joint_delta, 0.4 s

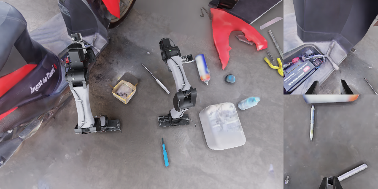R joints 9 93 90 -81 25 93, 310 -250 202, 14 -40 -91, -99 -11 -11, 9. L joints 0 77 111 -68 0 -8, 336 236 426, 82 1 -57, 9 -99 12, 32. Camera -164 -5 1298, 27 -2 -96, -8 -100 0

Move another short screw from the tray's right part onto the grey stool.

R388421453541479435497 L500500500500500500501
